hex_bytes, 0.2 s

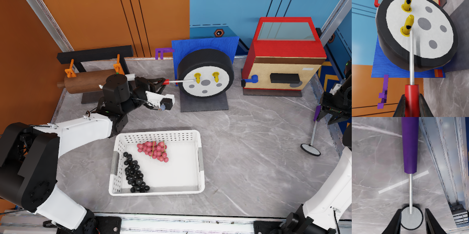R 488 646 347, -5 99 -16, 87 -3 -49, 34. L -79 544 458, 67 24 70, -1 95 -31, 18. Camera 720, -5 86 50, 100 6 0

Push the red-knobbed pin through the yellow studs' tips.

800800800800800800ABF7FF7FE805800800800FFF
